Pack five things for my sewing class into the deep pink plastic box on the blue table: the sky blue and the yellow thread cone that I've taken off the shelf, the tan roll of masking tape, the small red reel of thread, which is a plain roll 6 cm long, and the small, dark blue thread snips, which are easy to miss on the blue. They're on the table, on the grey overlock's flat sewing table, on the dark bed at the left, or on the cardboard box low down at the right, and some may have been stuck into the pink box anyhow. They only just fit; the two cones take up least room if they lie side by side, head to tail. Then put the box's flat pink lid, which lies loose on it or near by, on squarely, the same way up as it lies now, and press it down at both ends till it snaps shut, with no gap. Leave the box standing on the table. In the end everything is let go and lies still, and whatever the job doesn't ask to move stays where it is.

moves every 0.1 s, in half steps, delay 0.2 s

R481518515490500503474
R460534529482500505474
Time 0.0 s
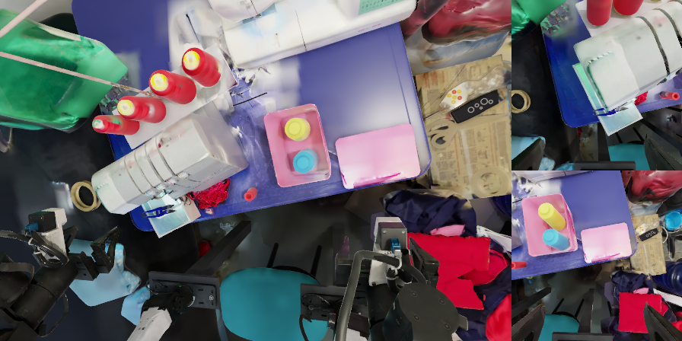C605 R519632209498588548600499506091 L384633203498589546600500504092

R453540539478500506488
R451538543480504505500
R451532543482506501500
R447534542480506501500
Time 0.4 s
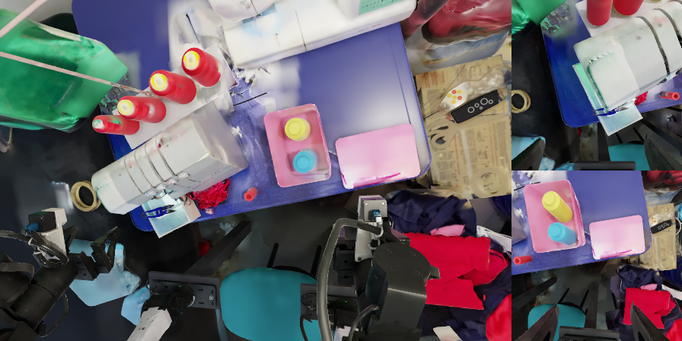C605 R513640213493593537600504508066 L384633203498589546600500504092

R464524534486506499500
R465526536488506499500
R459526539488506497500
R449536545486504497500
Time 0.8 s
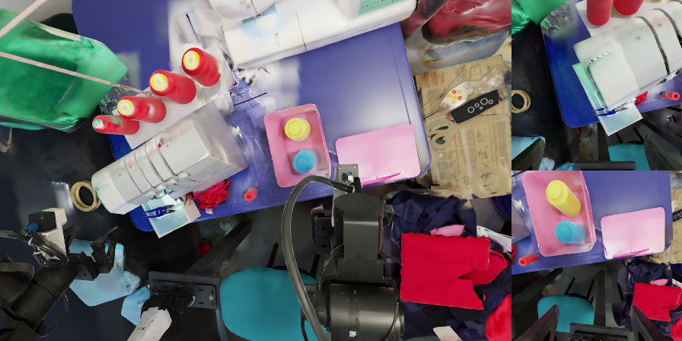C605 R504647219492597524600506508066 L384633203498589546600500504092

R460532535488506497500
R462530535490506497500
R457528539492508497500
R451536545492506495500
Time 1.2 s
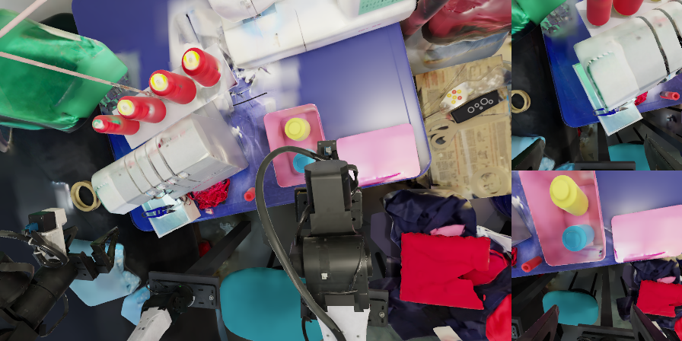C605 R497654225493599515600506507066 L384633203498589546600500504092

R462534535492506495500
R472532526492506493500
R481526521494506494500
R483526519495506492500
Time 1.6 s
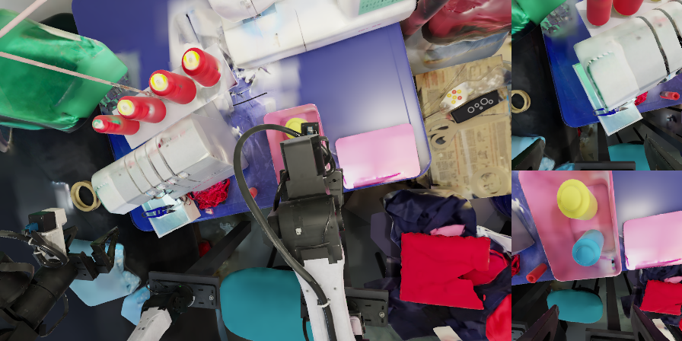C605 R489661230494600507600506505066 L384633203498589546600500504092

R485524517495504492500
R487520515497504492500
R491514513498504494500
R491510513500502494500
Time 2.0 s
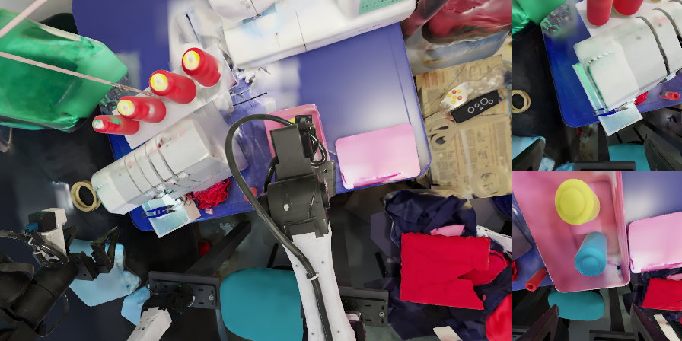C605 R486666233497600503600503504066 L384633203498589546600500504092

R491510513500502494500
R491512511498502494500
R491512511498502494500
R495508512
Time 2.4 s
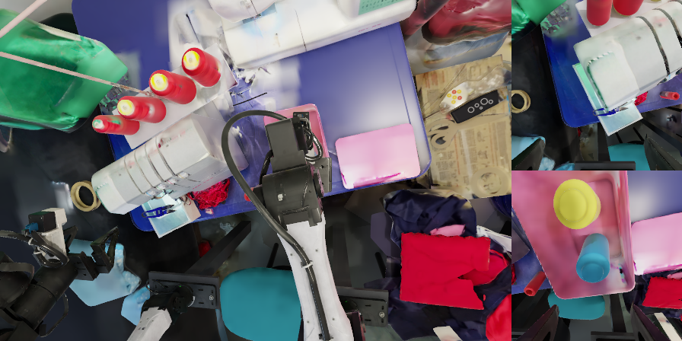C605 R485669233498600501600502503066 L384633203498589546600500504092

R495502510
R497498508
R497496508
R497496508
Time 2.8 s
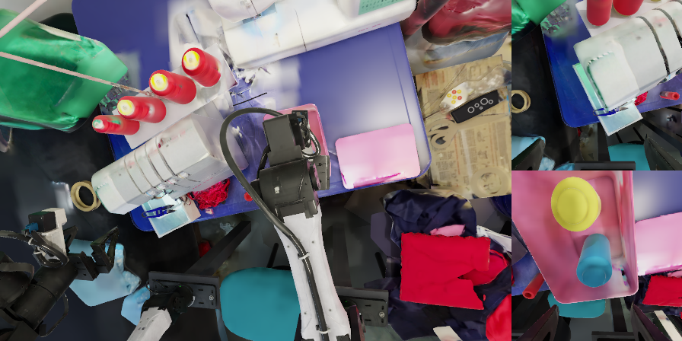C605 R485670234499600500600501502066 L384633203498589546600500504092

R497496508
R498498506
hold
hold
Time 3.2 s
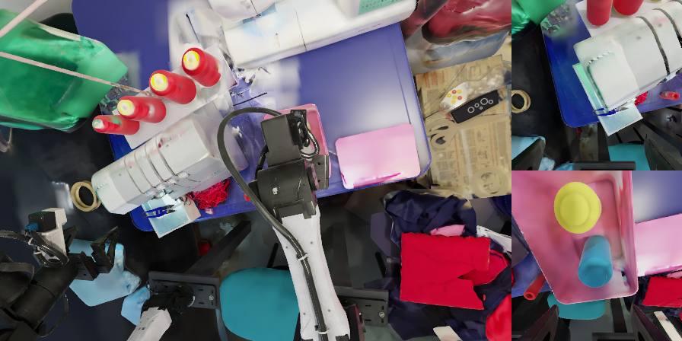C605 R484669234500600501600500502066 L384633203498589546600500504092

hold
hold
hold
R498524500
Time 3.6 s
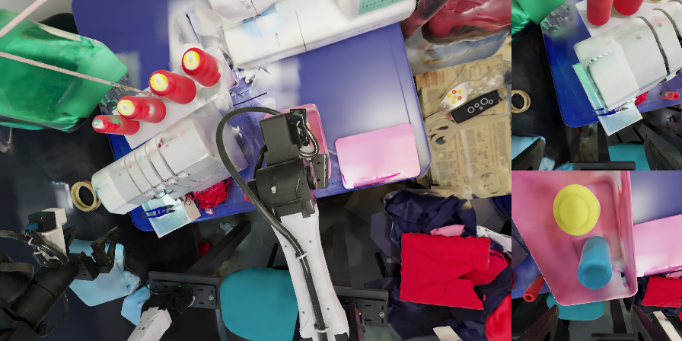C605 R484670235500600501600499502066 L384633203498589546600500504092

R496546500
R498566494
R501560488
R501548488
R501536490
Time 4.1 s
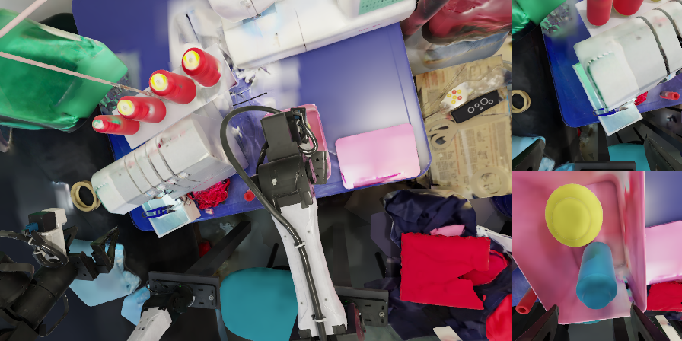C605 R484679236501600500600499502066 L384633203498589546600500504092

R501522490
R503516490
R503514492
R503514492
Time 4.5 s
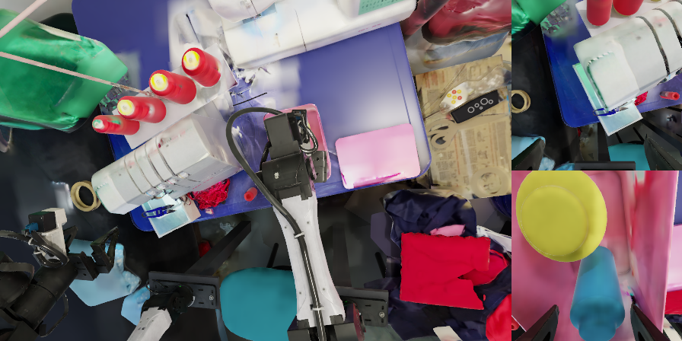C605 R483684235501600500600499502066 L384633203498589546600500504092

R503512492
R503514492
R503514492
R503510492
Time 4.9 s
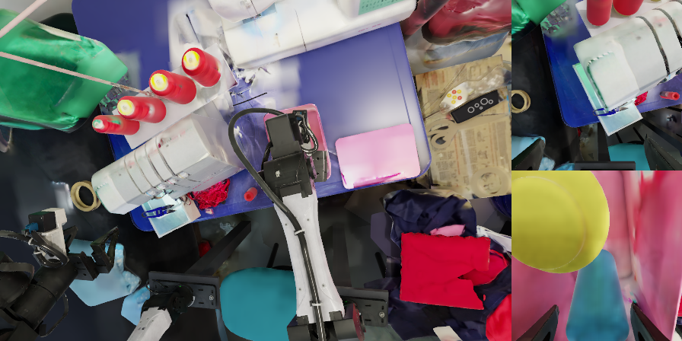C605 R483687235501600500600499502066 L384633203498589546600500504092

R503504492
R503502492
R503500492
R503500492
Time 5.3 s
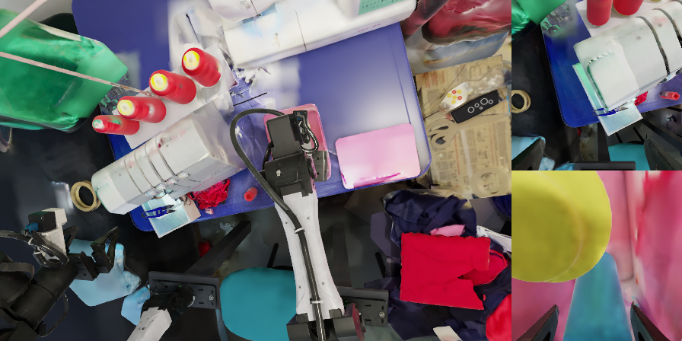C605 R483689235501600500600499502066 L384633203498589546600500504092

R502498494
R502494496
R502492498
R500490498
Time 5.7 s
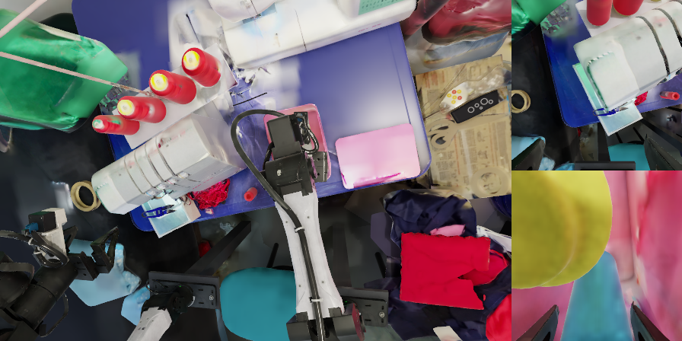C605 R484690234501600499600499502066 L384633203498589546600500504092

R500490500
R500490502
R500496502
hold
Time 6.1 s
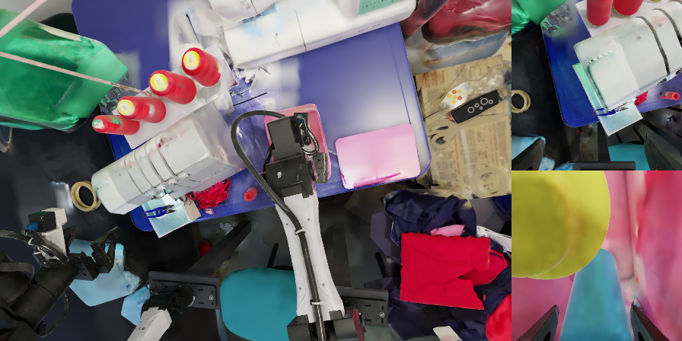C605 R484689234501600500600499502066 L384633203498589546600500504092

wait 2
R500500500500500500494
R500500500500500500494
R500500500500500500488
R500500500500500500488
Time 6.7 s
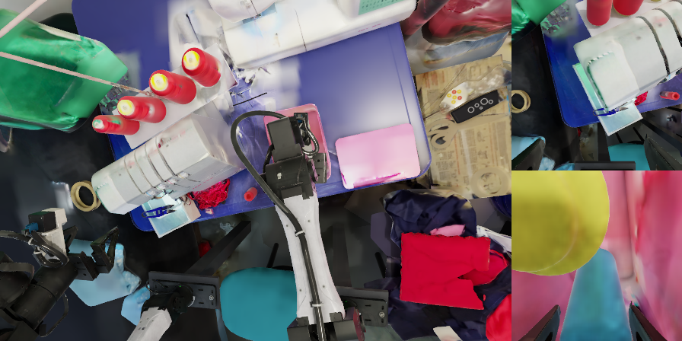C605 R484689234501600500600499502060 L384633203498589546600500504092

R500500500500500500488
R500500500500500500488
R500500500500500500494
R500500500500500500494
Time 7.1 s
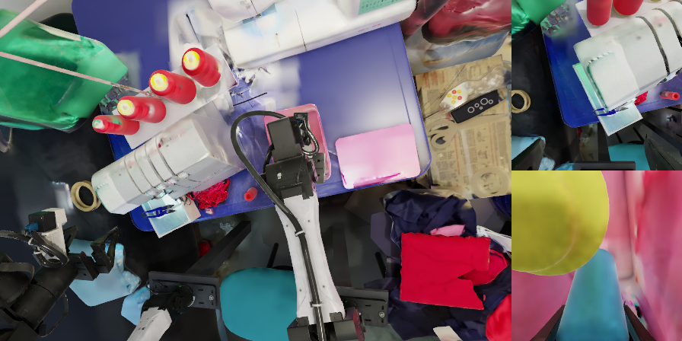C605 R484689234501600500600499502050 L384633203498589546600500504092

R500500500500500500494
R500500500500500500504
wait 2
R500472502
R500442506
R497406512508500503500
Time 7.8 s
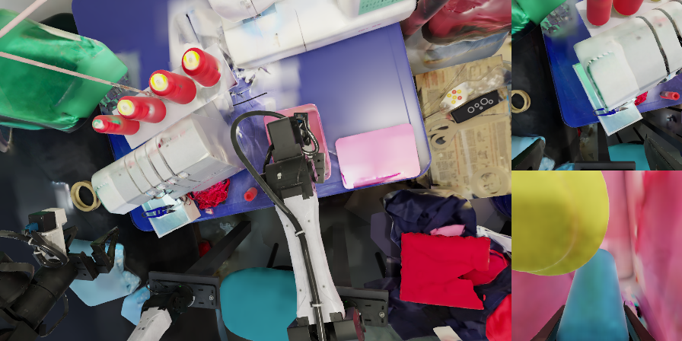C605 R484689234501600500600499502050 L384633203498589546600500504092

R495388520516498505500
R497374516524498508500
R497354516534498508500
R511360521545500509500
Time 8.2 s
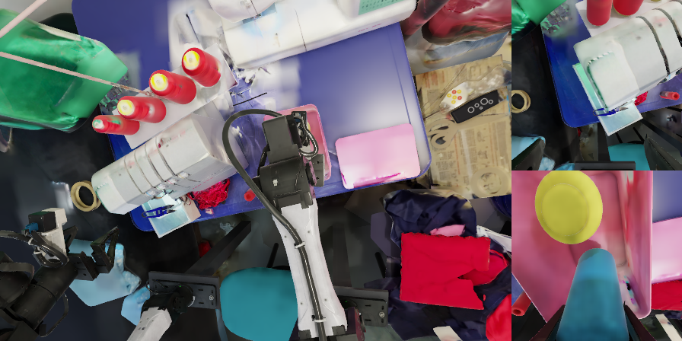C605 R484676234501600501600499502050 L384633203498589546600500504092

R522378530552500508500
R541416539552500500500
R561456542545500493500
R571500549537502486500
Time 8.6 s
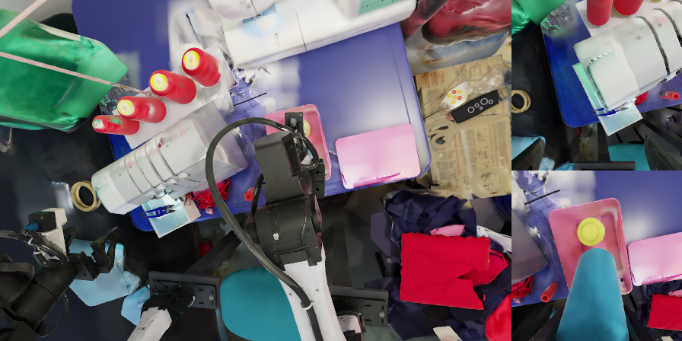C605 R484652239494595531600506503050 L384633203498589546600500504092

R568522557535502486500
R551524542525500488500
R550530537521500487500
R547530545527502488500
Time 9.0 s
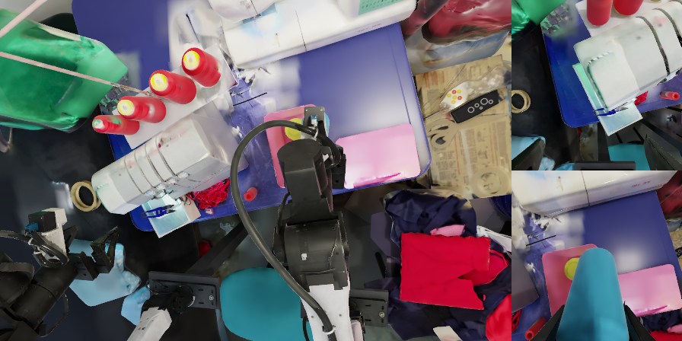C605 R493653249497586551600503501050 L384633203498589546600500504092

R549532547527502488500
R553544540525504488500
R555550540527504488500
R554550534525504488500
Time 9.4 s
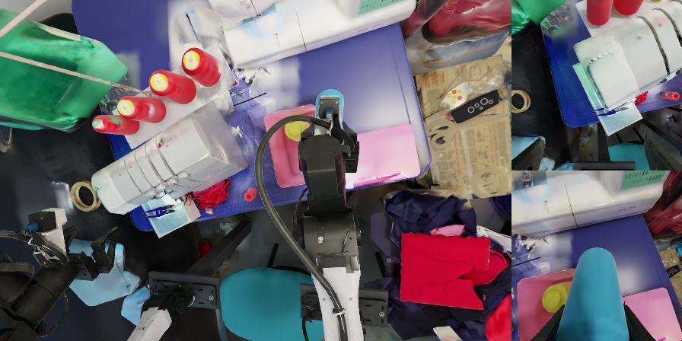C605 R500660259501575567600499500050 L384633203498589546600500504092

R554550534527504486500
R554552538531502486500
R546552529523502488500
R544568529519504487500
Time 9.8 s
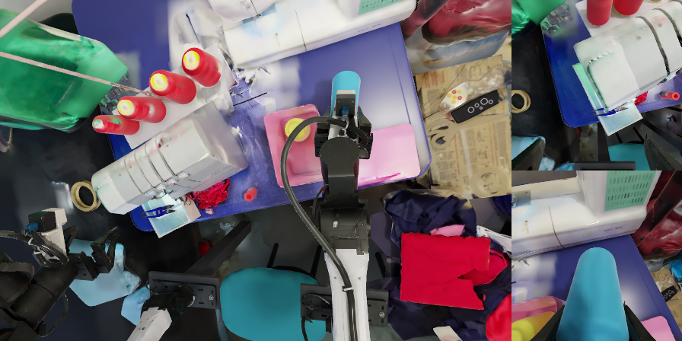C605 R506665266504560580600496497050 L384633203498589546600500504092

R538576533521502487500
R534574524513502489500
R533576518509504489500
R529560520515502491500
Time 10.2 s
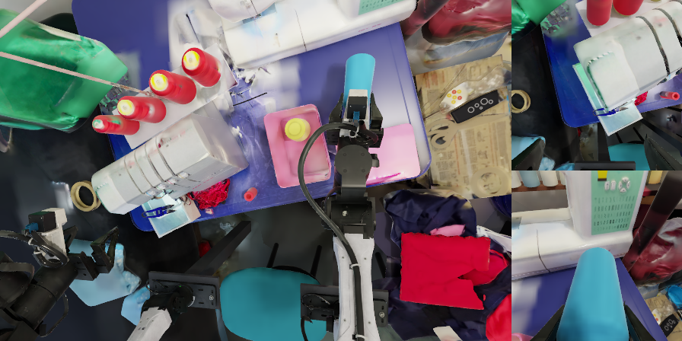C605 R513671272508541591600492494050 L384633203498589546600500504092

R525556518515502491500
R523558512507502492500
R519556509505502492500
R518546507509502493500
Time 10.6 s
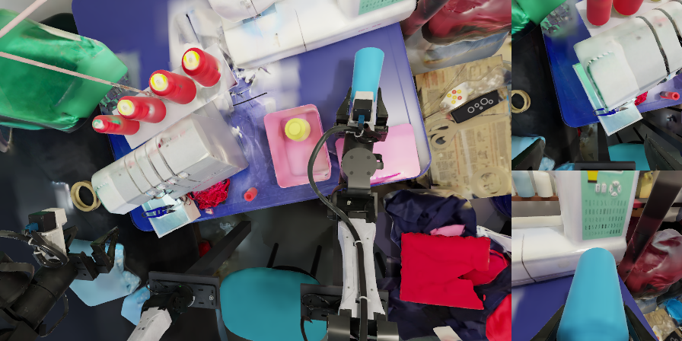C605 R516675276511528595599490492050 L384633203498589546600500504092

R516546507509500493500
R516552505506500494500
R516552505504500494500
R514548503502500494500
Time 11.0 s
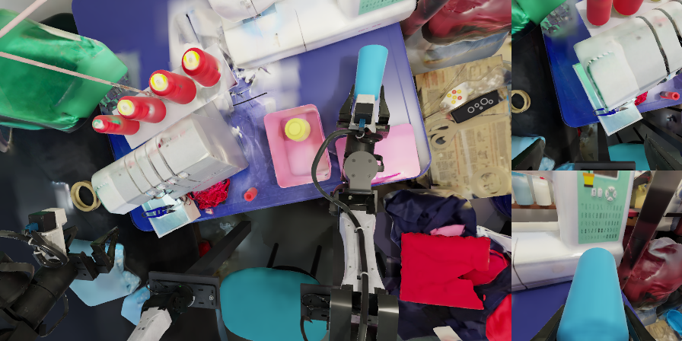C605 R517676277512518598599489490050 L384633203498589546600500504092

R510542503
R506536500
R504532500
R504530500
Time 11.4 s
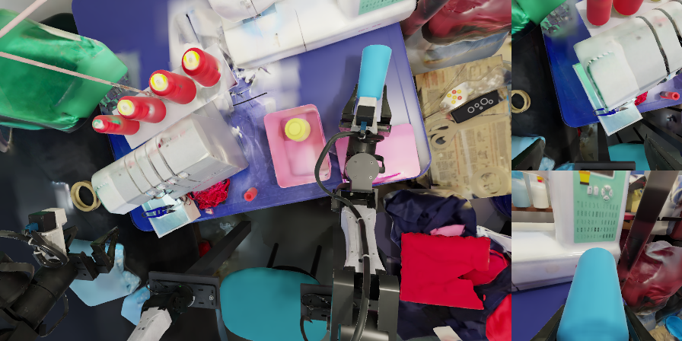C605 R519679278513514598599488489050 L384633203498589546600500504092

R504530500
R504526500
R502514500
R500504500
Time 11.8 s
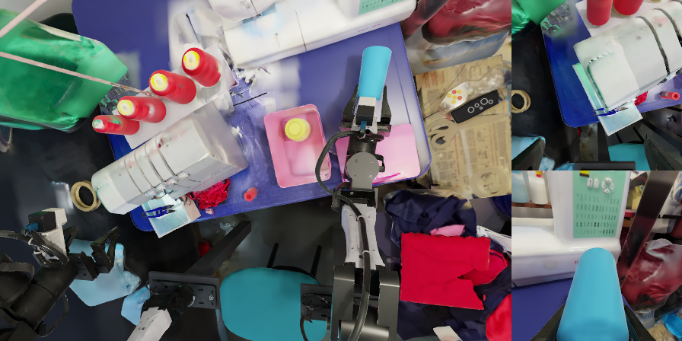C605 R520682278513515598598487489050 L384633203498589546600500504092

hold
hold
hold
hold
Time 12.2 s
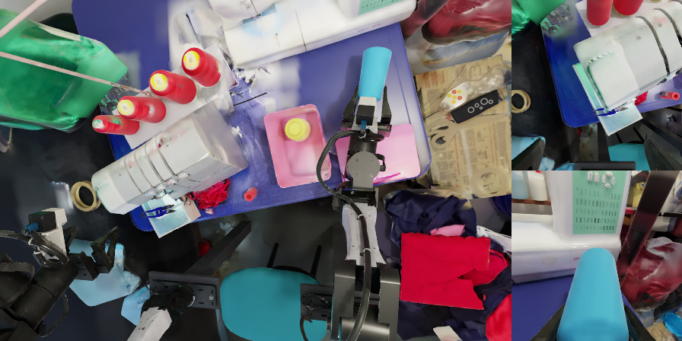C605 R520683278513516598598486489050 L384633203498589546600500504092

hold
R500526500
R500548500
R500558500
R500556498
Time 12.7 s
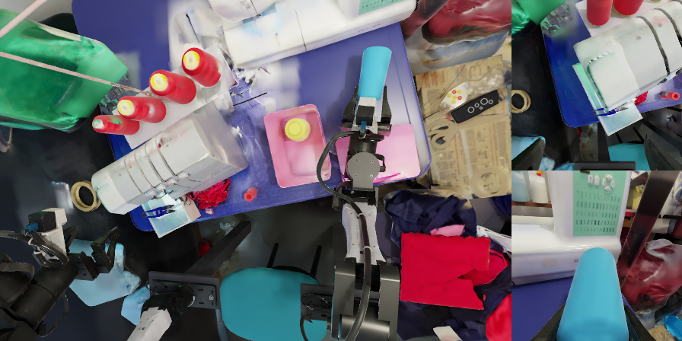C605 R519684278513514598598486489050 L384633203498589546600500504092

R500536500
R500528500
R500526500
R500518502
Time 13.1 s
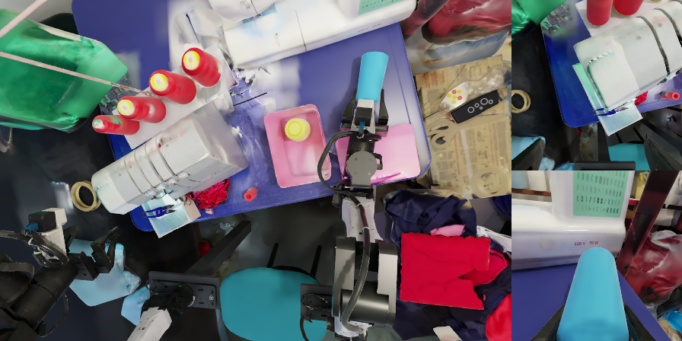C605 R519693278513515598599486489050 L384633203498589546600500504092

R500514502
R500512504
R500512504
R500514504
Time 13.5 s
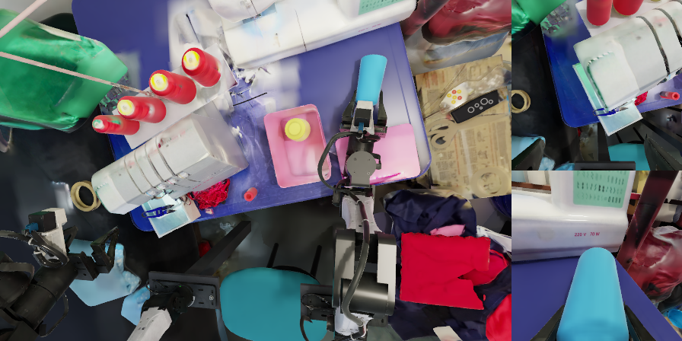C605 R519697277513516598599486490050 L384633203498589546600500504092

R500508506
R500500506
R500500506
R499500508
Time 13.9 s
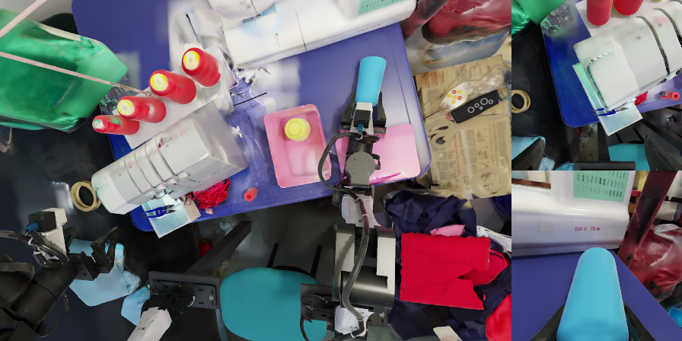C605 R519699277513516598598486490050 L384633203498589546600500504092

R500500506
R499500508
R500500506
R500498506
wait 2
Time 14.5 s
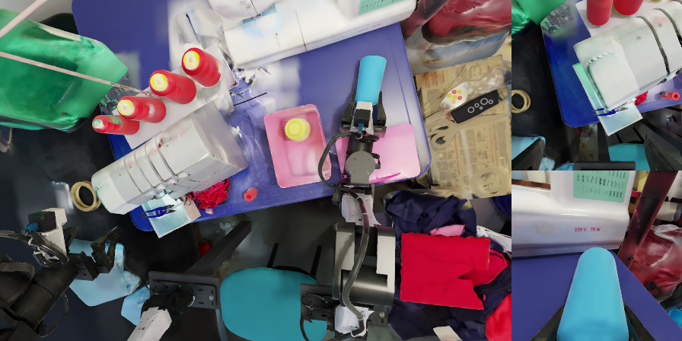C605 R520699277513515598598486489050 L384633203498589546600500504092

hold
hold
hold
R500498500500500500514
R500498500500500500514
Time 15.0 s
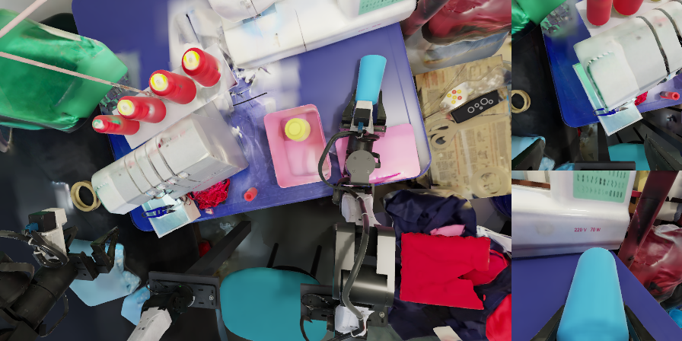C605 R520699278513516598598486489050 L384633203498589546600500504092

R500498500500500500509
hold
hold
hold
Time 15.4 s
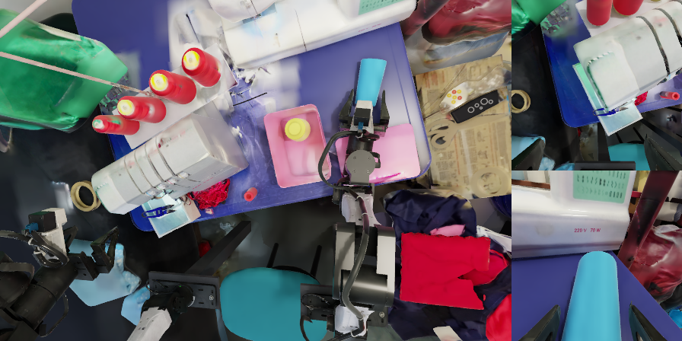C605 R520699278513515598598486489063 L384633203498589546600500504092

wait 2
R499482492
R497464486
R496432474
R496398468506500500500
R494376468500494502500
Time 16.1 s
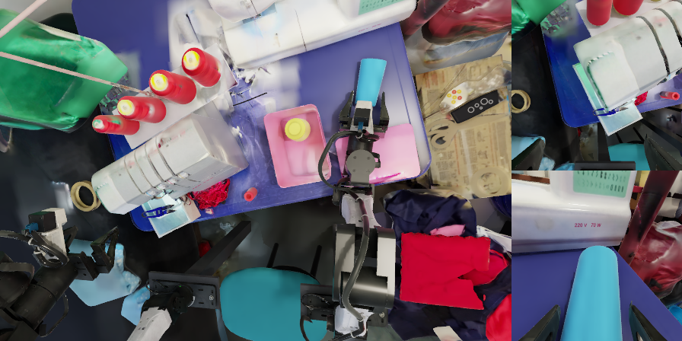C605 R519700276513519597599486490063 L384633203498589546600500504092

R490374465488490501500
R477378456480484505500
R469382450478482504500
R455402449480484505500
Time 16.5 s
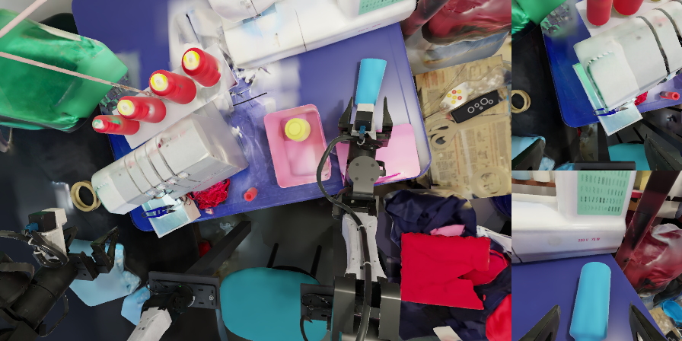C605 R518683270509531595599486495063 L384633203498589546600500504092

R445410456484488503500
R441418458488490501500
R428434461488490503500
R426448463486492505500
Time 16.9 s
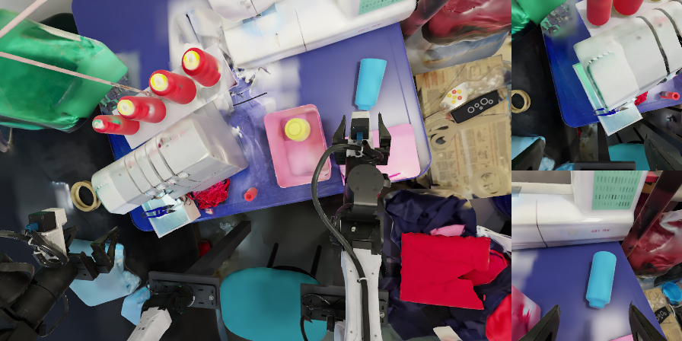C605 R511674260501550587599488505063 L384633203498589546600500504092

R428460465485496507500
R428470469485498507500
R430476471487500509500
R436482476487502509500
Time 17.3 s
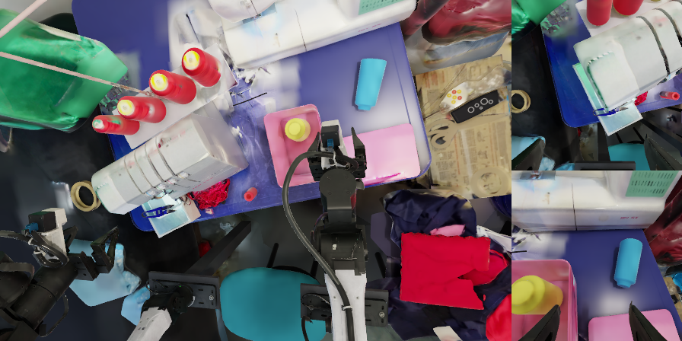C605 R500672253495562578599491514063 L384633203498589546600500504092

R453480483493504508500
R462482491496504506500
R468490494496504506500
R468498496496504504500
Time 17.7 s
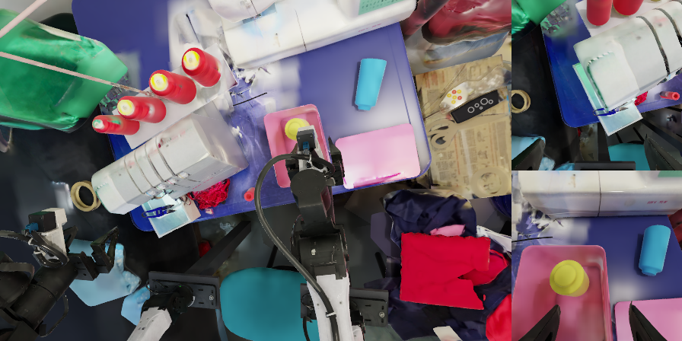C605 R489672247490570570598496518063 L384633203498589546600500504092

R472504498496504502500
R476508498494504502500
R482508499494504502500
R484504501
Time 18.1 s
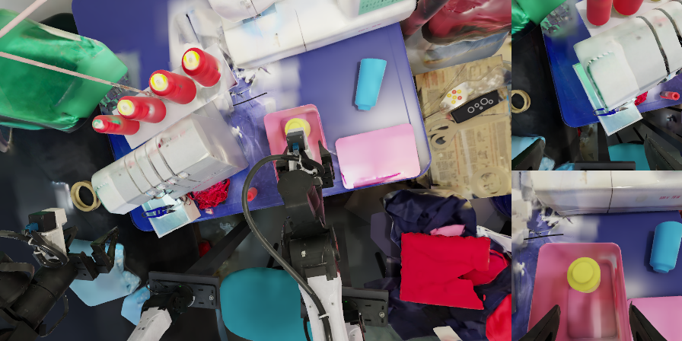C605 R484673246488573567598499519063 L384633203498589546600500504092

R482504501496504500500
R482506501
R484504501496504500500
R492502503
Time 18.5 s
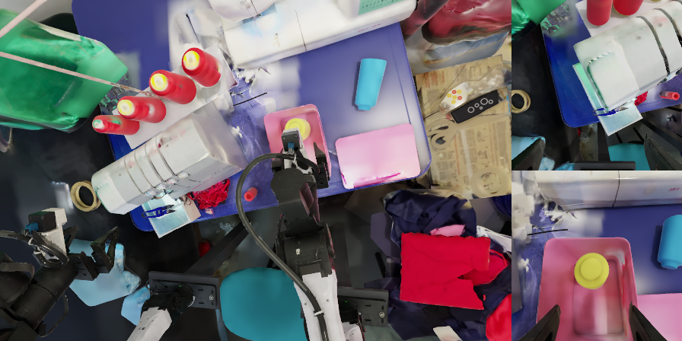C605 R481674245488575565598500519063 L384633203498589546600500504092

R496500506
R496498506
R496500504
R496498504
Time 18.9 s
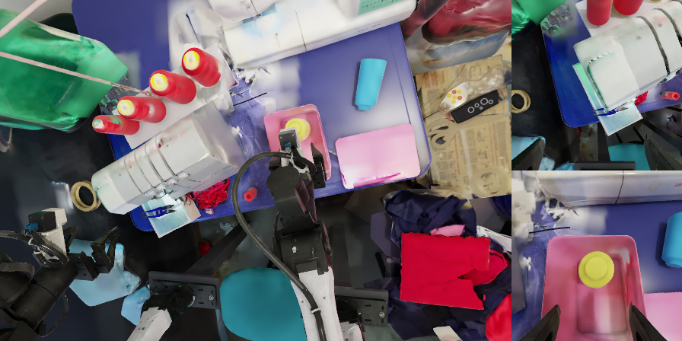C605 R481675245488576564598500518063 L384633203498589546600500504092

R498498504
R498498504
hold
hold
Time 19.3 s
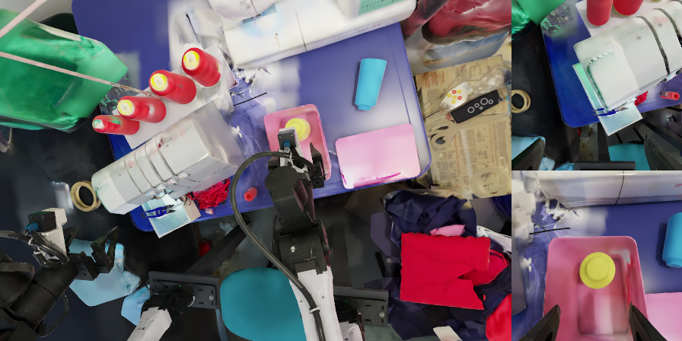C605 R480674245489576564598500517063 L384633203498589546600500504092

hold
hold
hold
R497516514
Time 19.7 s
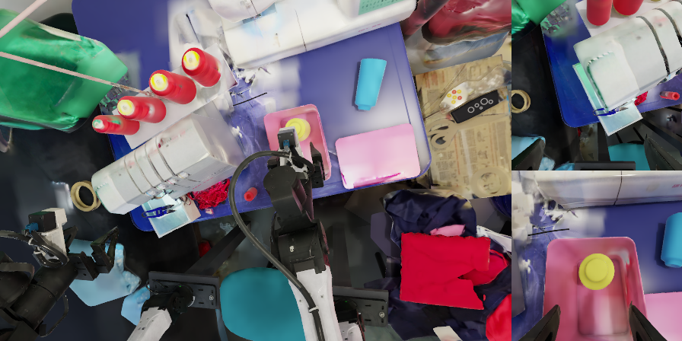C605 R480674245489576564599500517063 L384633203498589546600500504092

R494530530
R493542538
R496540536
R498530532
R498520528
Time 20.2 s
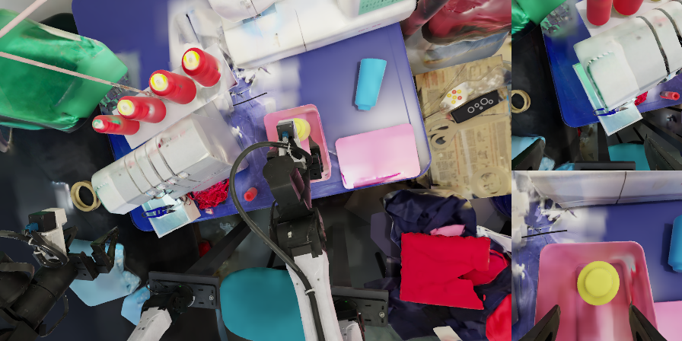C605 R479681250490577564599500517063 L384633203498589546600500504092

R499512522
R501510518
R501508518
R501510516
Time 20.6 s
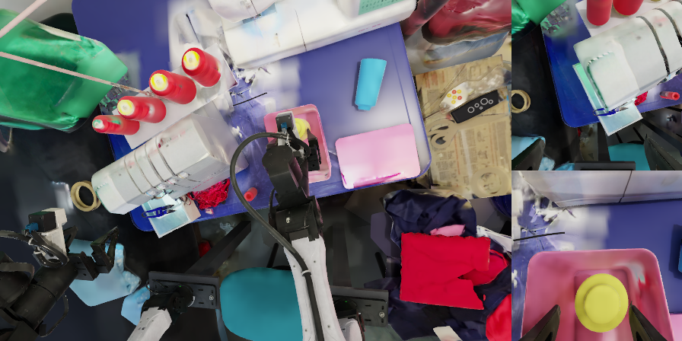C605 R478684253490577563599500517063 L384633203498589546600500504092

R501512516
R501512516
R501510514
R503506510
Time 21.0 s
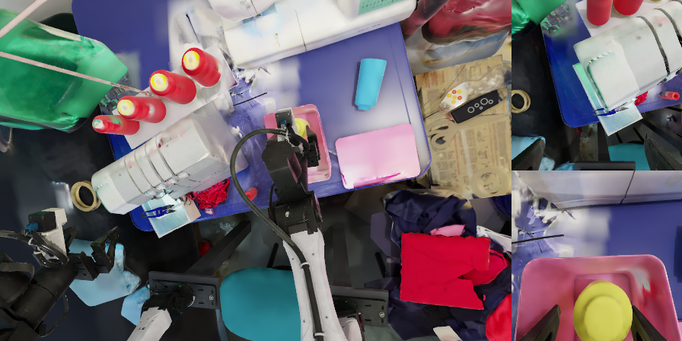C605 R477687255490576564599500517063 L384633203498589546600500504092

R503500508
R503498508
R504498506
R504500506
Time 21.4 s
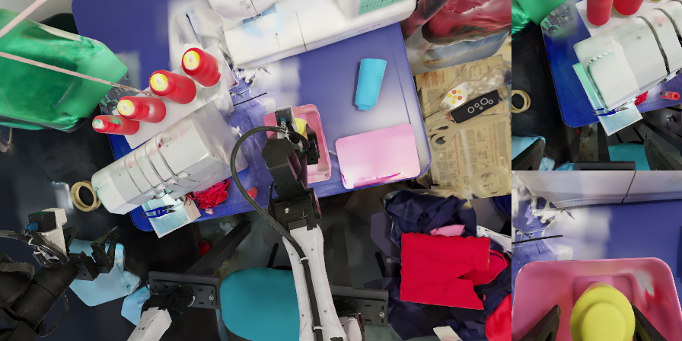C605 R477687256490576564599500517063 L384633203498589546600500504092

R506500506
R504500504
R502502502
R500500500
